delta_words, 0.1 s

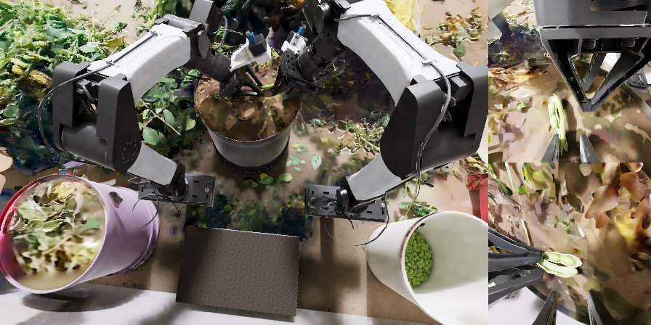R 59 580 310, -53 82 -19, 84 53 -6, 32. L 5 588 327, 78 60 -17, -3 -24 -97, 22. Camera 923, -5 97 24, 100 5 0

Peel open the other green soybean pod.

R left 9 up 16 away 16 tipaway 6 ccw 1 tipright 6 L left 23 up 16 away 5 tipaway 1 ccw 3 tipleft 1 open 14
